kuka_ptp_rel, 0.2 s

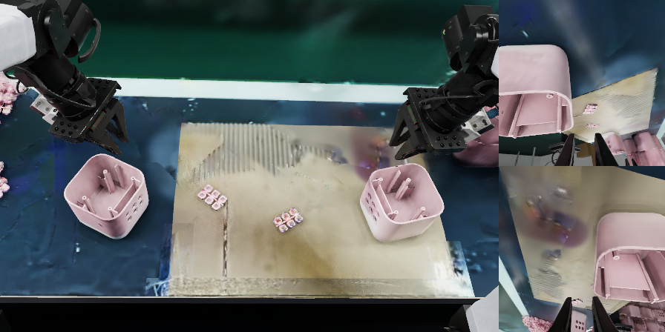R joints -1 97 75 -65 -18 76, 315 -264 119, 5 30 -95, -97 -21 -11, 22. L joints -12 105 82 -66 24 -75, 319 174 114, -7 -39 -92, 89 -43 12, 21. Camera -111 8 733, 53 -5 -84, -1 -100 5

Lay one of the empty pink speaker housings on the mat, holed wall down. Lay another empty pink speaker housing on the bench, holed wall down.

R: PTP_REL {A1 0.15, A2 -0.13, A3 -0.13, A4 0.20, A5 0.12, A6 0.23}
R: GRIP(21.3)
L: PTP_REL {A1 0.13, A2 0.07, A3 0.03, A4 -0.08, A5 0.18, A6 0.40}
L: GRIP(20.5)
